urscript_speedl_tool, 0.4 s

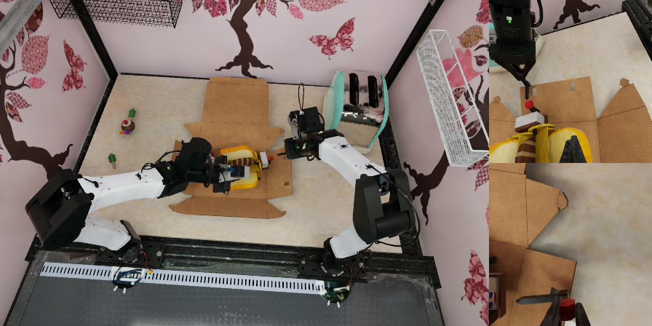R 180 818 530, -14 87 48, 97 2 25, 13. L 15 760 389, 89 43 14, -2 34 -94, 0. Camera 915, 2 87 50, 100 -2 0

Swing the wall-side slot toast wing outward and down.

speedl(in_tool([-0.013, -0.056, 0.022, 0.00, -0.08, 0.01]), a=5) # right
rq_move(235) # right
speedl(in_tool([-0.066, -0.079, 0.022, 0.14, -0.40, -0.27]), a=5) # left
rq_move(255) # left
